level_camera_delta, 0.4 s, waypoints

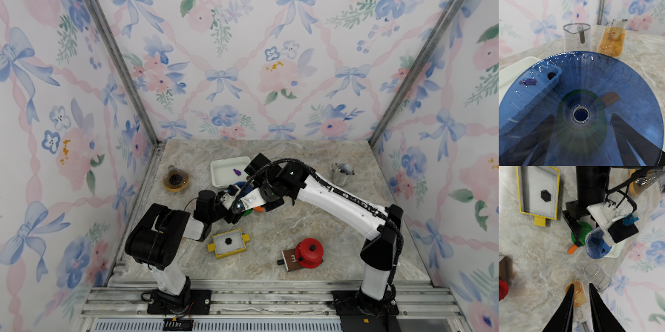R 45 667 402, -21 91 36, -43 -42 80, 21. L -37 817 467, 68 41 61, 67 0 -74, 80. Camera 879, 1 78 63, 100 -1 0

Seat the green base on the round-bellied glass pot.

R499502501500500500501 L507501511501499499501
